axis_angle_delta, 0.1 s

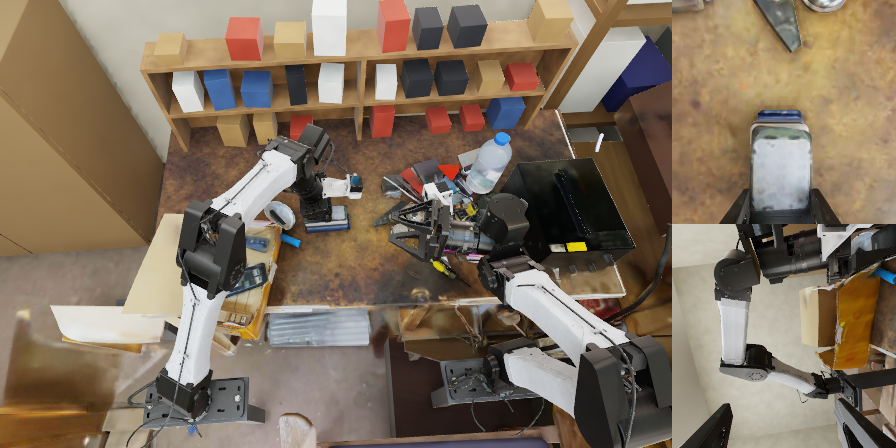R 251 -112 250, 25 97 -5, -10 -3 -99, 74. L 401 15 71, -1 -32 -95, -100 0 1, 43. Camera -86 19 914, 47 -3 -88, -7 -100 -1

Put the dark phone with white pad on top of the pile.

right position: 0.0 0.0 0.0; gripper: 7.4
left position: 0.1 -0.2 -0.2; rotation: -0.51 -0.86 0.00 0.5; gripper: 3.2
